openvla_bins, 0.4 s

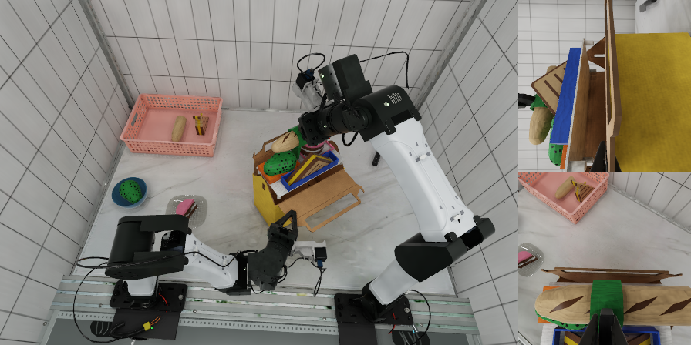R 109 -106 680, -35 -2 94, 85 -44 31, 10. L 86 109 742, 41 -74 53, 1 59 81, 2. Camera 856, 1 -56 -83

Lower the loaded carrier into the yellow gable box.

128 132 135 128 128 128 0 128 128 128 128 128 128 0
